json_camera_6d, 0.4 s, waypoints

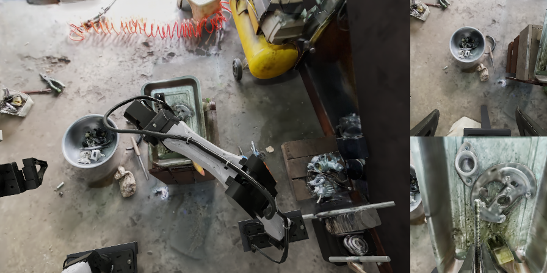R -132 -24 761, -7 -8 99, 99 -13 6, 6. L -427 76 516, -10 -17 98, 98 -17 7, 92. Camera 1156, 0 -32 -95
{"right": {"position": [-0.132, -0.024, 0.761], "rotation": [-0.129, -0.987, -0.091, 0.989, -0.135, 0.057], "gripper": 0.006}, "left": {"position": [-0.427, 0.076, 0.516], "rotation": [-0.151, -0.972, -0.180, 0.984, -0.165, 0.067], "gripper": 0.092}}

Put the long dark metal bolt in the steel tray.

{"right": {"position": [-0.160, -0.017, 0.791], "rotation": [-0.109, -0.979, -0.172, 0.993, -0.116, 0.032], "gripper": 0.000}, "left": {"position": [-0.427, 0.076, 0.516], "rotation": [-0.151, -0.972, -0.181, 0.984, -0.166, 0.066], "gripper": 0.092}}
